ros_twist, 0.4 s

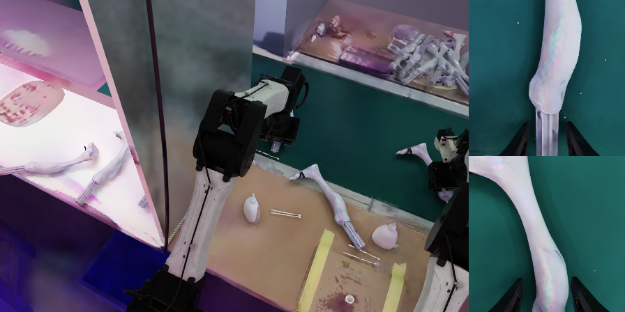R 578 -219 12, 32 3 -95, 43 -90 12, 52. L 528 206 9, 29 5 -96, 19 -98 1, 41. Camera -161 -20 809, 56 29 -77, 46 -89 0

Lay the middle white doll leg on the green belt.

right_twist: {linear: {x: -0.091, y: 0.042, z: 0.140}, angular: {x: 0.05, y: 0.04, z: 0.07}}
right_gripper: {position: 0.057}
left_twist: {linear: {x: -0.127, y: -0.019, z: 0.164}, angular: {x: -0.06, y: -0.04, z: -0.03}}
left_gripper: {position: 0.057}
